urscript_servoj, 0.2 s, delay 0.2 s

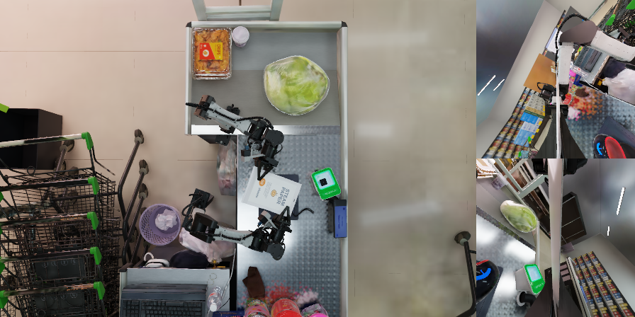R joints 3 100 73 21 -87 -67, 387 -43 305, 1 100 -1, 49 0 87, 2. L joints -5 65 67 -5 85 64, 227 42 396, 0 -100 0, -50 0 -87, 3. Camera 159 61 1976, -3 2 -100, 94 35 -2
servoj([0.0520, 1.7449, 1.2670, 0.3711, -1.5107, -1.1654]) # right
rq_move(250) # right
servoj([-0.0923, 1.1412, 1.1671, -0.0958, 1.4769, 1.1221]) # left
rq_move(247) # left

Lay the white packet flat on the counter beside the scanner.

servoj([0.0592, 1.6113, 0.9887, 0.4424, -1.5065, -0.5346]) # right
rq_move(255) # right
servoj([-0.0780, 1.3501, 1.4849, -0.1790, 1.4929, 0.4046]) # left
rq_move(255) # left
